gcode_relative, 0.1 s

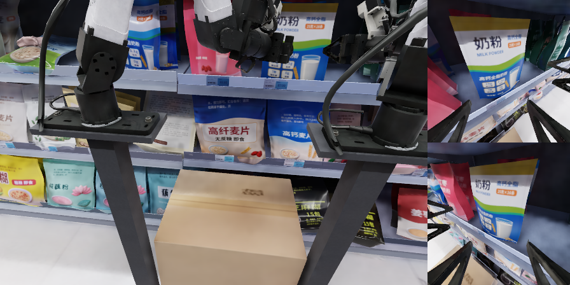R 338 -257 138, 83 51 -22, 51 -86 -6, 88. L 338 -84 134, 83 -51 -24, -51 -86 5, 88. Camera -362 3 282, 83 9 -56, 12 -99 1

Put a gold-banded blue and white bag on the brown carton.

T1 G91 G1 X15.5 Y1.2 Z-5.4 A0.0 B0.0 C0.0 S86.8
T2 G91 G1 X15.4 Y0.7 Z-5.7 A0.3 B0.3 C0.4 S86.8
